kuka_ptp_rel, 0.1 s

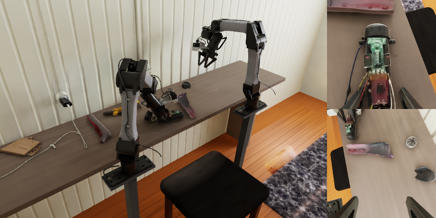R joints 2 95 89 -82 -34 -68, 296 -291 200, -1 58 -82, 94 -27 -21, 72. L joints -49 107 63 -29 30 52, 189 63 33, -20 -51 -84, -96 29 5, 52. Camera -690 751 803, 67 -51 -54, -61 -80 0

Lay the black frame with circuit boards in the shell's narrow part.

L: PTP_REL {A1 0.06, A2 -0.07, A3 -0.04, A4 0.00, A5 0.14, A6 0.22}
L: GRIP(52.3)
